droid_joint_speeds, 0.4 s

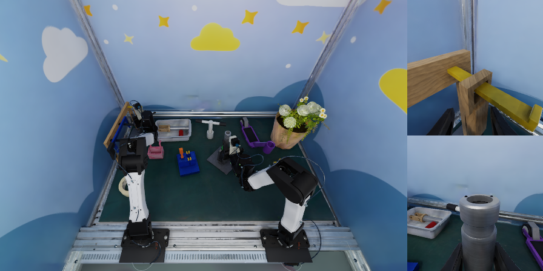R joints 37 107 37 75 20 -3, 410 -71 184, 95 28 9, 28 -96 2, 31. L joints 4 134 92 39 -39 -3, 620 457 182, 73 69 -3, 69 -73 2, 44. Camera -142 54 870, 65 0 -76, 0 -100 0

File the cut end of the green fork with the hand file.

[0.00, 0.00, 0.00, 0.00, 0.00, 0.00, 0.74, 0.00, 0.01, 0.02, -0.02, -0.01, 0.00, 0.52]
